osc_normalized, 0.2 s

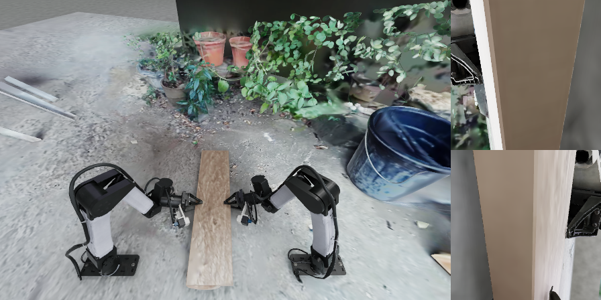R 243 -54 32, -6 94 -34, 6 34 94, 29. L 242 81 32, 5 -93 -35, -8 35 -93, 30. Camera -125 -29 823, 67 -1 -74, 0 -100 2

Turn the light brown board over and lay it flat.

[0.001, -0.002, 0.046, 0.019, 0.013, -0.008, 0.85, -0.001, 0.002, 0.042, -0.026, 0.021, 0.002, 0.84]
